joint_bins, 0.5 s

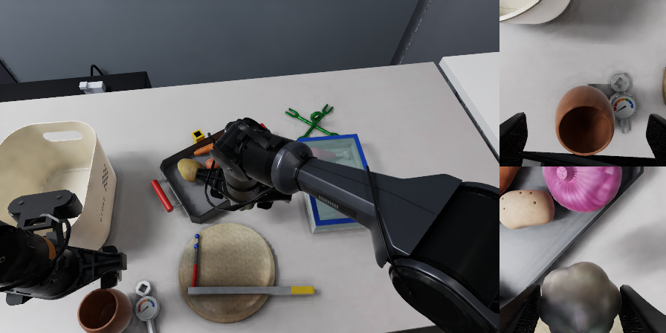R joints 45 114 -82 -8 54 63, 340 -57 90, 21 -1 -98, -35 -93 -7, 57. L joints -37 77 -51 5 64 -34, 211 198 144, 12 1 -99, 4 -100 -1, 90. Camera 60 -30 639, 53 -7 -85, -14 -99 0

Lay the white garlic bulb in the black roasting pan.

140 168 62 122 152 175 131 124 129 143 119 127 124 255
